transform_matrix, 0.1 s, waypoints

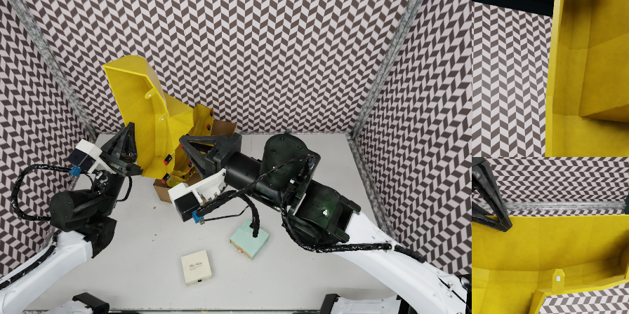R 206 27 519, 51 86 7, -4 -5 100, 13. L 297 167 472, 65 -38 65, -44 -90 -9, 3. Camera -117 -60 870, 64 1 -77, 0 -100 0
right matrix: -0.858 -0.039 0.512 0.206 0.513 -0.054 0.857 0.027 -0.006 0.998 0.066 0.519; gripper: 0.013
left matrix: -0.622 -0.436 0.651 0.297 0.225 -0.895 -0.385 0.167 0.750 -0.093 0.655 0.472; gripper: 0.003

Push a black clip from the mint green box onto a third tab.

right matrix: -0.861 -0.062 0.504 0.204 0.508 -0.076 0.858 0.028 -0.015 0.995 0.097 0.526; gripper: 0.000
left matrix: -0.621 -0.444 0.646 0.296 0.233 -0.891 -0.389 0.168 0.749 -0.091 0.657 0.471; gripper: 0.000
